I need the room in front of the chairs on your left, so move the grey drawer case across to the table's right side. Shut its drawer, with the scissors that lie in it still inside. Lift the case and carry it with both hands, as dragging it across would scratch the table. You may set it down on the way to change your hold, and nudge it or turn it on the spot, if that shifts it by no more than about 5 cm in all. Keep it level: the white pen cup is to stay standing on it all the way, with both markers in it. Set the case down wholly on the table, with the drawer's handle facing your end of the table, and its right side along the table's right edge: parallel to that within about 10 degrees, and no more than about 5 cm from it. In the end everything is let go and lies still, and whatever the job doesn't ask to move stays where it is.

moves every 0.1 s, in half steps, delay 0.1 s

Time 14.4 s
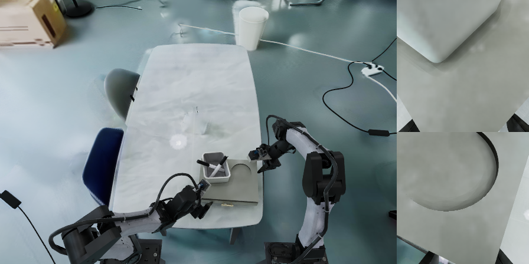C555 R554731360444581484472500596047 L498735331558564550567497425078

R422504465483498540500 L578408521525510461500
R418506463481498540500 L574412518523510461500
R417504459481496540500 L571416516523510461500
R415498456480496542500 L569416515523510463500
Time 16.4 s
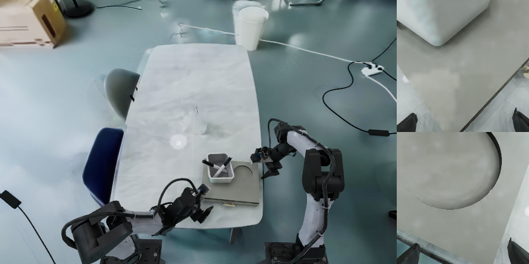C555 R559737361446582483473502596089 L496738329560563550565499424091

R551398513512512498500 L476396497502510502500
R531420510510510499500 L493410509504508499500
R517448510508506501500 L504428515507506495500
R509476505 L502460512506502497500
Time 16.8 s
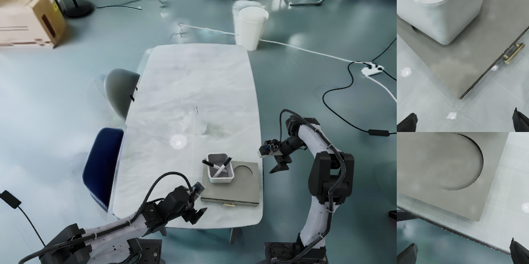C555 R565725363445583489478498597091 L491726325559569543560498420091

R508484499 L500474512506500497500
R508486501 L504470517509498493500
R508486501 L504470519509496493500
R508486501 L504470519509494493500
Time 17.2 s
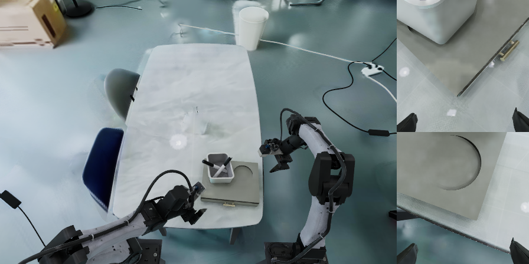C555 R565725363445583488478499597091 L491727324559570540558498419091

R508486501 L504470519509494493500
R508486501 L504470519511494493500
R508488501 L504470519511494493500
R506490501 L504470519509494493500
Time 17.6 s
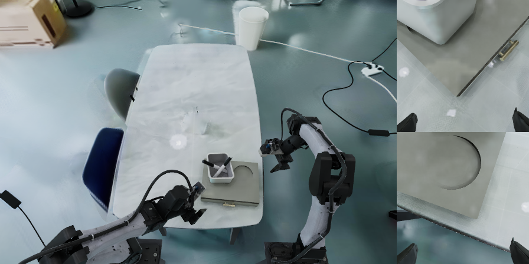C555 R566724363445583489479499598091 L491727324559570540558498419091

R502490500 L504470519509494493500
R500490500 L504470519511494493500
R500490500 L503470521511494493500
R500490500 L503470521511494493500
R502492500 L504470519509494493500
R500492502 L503470521509492493500
R502494502 L503470521509492493500
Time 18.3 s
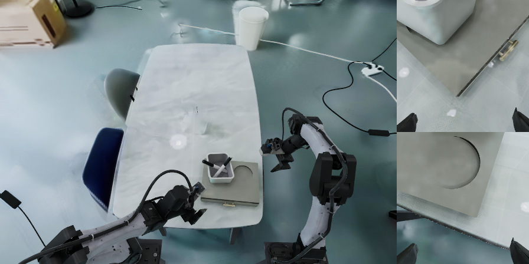C555 R566723363444582489479499598091 L491727324559570540558498418091

R502496500 L503470521509492493500
L502472518509492493500
L502470518509492493500
L502476518509494495500
